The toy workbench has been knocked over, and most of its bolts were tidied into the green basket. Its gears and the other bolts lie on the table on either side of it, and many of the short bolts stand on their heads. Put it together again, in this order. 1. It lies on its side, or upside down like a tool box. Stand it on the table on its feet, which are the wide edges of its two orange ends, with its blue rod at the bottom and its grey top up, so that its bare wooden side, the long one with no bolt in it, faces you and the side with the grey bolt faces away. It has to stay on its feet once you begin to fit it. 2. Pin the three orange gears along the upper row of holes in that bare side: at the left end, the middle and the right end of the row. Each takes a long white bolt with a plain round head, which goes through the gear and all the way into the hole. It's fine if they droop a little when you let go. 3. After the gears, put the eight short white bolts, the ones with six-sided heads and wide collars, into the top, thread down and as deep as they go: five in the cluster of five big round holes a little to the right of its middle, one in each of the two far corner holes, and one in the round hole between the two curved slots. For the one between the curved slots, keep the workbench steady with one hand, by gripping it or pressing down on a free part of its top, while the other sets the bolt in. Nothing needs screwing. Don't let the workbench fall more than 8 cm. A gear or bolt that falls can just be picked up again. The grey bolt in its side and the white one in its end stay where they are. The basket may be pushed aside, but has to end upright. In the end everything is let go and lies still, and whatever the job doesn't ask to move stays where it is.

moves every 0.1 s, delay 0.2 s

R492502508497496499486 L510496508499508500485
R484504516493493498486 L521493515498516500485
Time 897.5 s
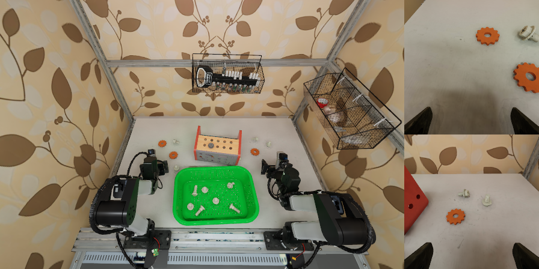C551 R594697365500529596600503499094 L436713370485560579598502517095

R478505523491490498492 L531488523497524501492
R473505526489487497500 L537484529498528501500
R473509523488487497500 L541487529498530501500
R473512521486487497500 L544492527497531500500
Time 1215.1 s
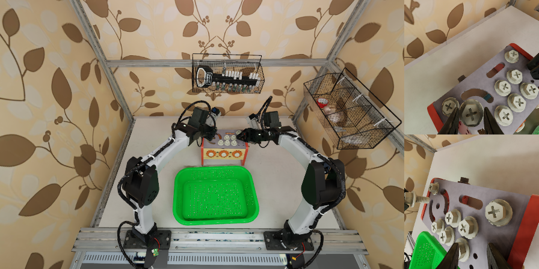C551 R550676387432563539573562527034 L517666392550564559576501435031

R505528486489501497500 L501502496
R505528486489501497500 L501500496
R505528486489501497500 L501500496
R505528486489501497500 L501500495
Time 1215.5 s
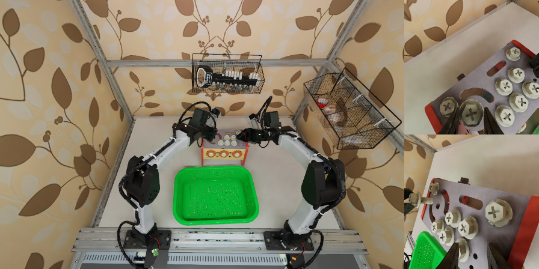C551 R550676387432563539573562527034 L518668392549565558576501435031

R505528486489501497500 L501500496
R505527486489501497500 L501499497
R505527486490501497500 L501498498
R505527486490501497500 L501498498
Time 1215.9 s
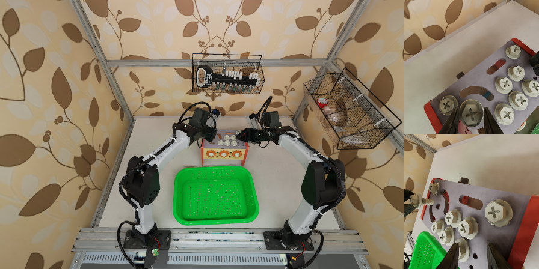C551 R550676387432563539573562527034 L517668392549566557576501434031

R505527486489501497500 L501499498
R506527486489501497500 L501499499
R506527485489501497500
R506527485489501497500
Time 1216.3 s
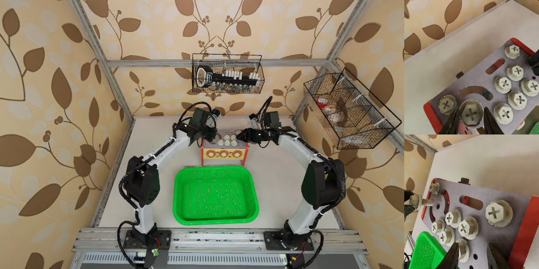C551 R550676387432562539573562528034 L518668391549567556575501434031

R506528485489501497500
R506528485489501497500
R506528486489501496500 L501502499499500501490
R506528486489501496500 L502505498497500501490
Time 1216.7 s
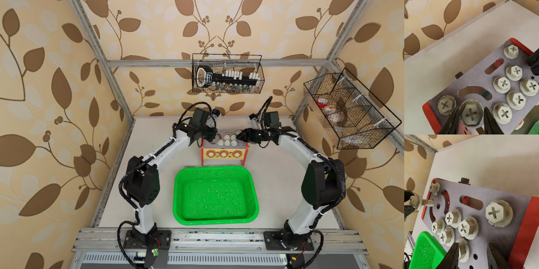C551 R550676387432562539573563528034 L518668391549566556575500434031

R506527485489501496500 L502506498497500501490
R506527486489502496500 L502508499
R506528486489502496500 L501510500
R506528485489502496500 L501510500
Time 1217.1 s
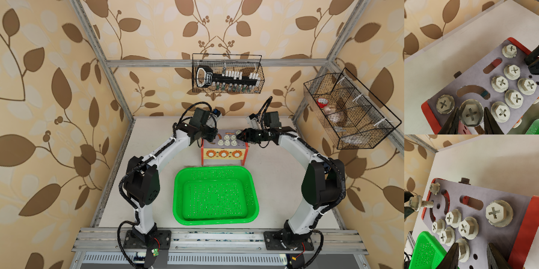C551 R550676387432562539573563528034 L518668390549567555575500433031

R505527485489501496500 L500510500
R505527485489501497500 L500510501
R505527485489501497500 L500510501
R505527485489501496500 L500510501
R506528486489502496500 L500508500
R506527486489502496500 L500505500
R505527485489502496500 L499502499
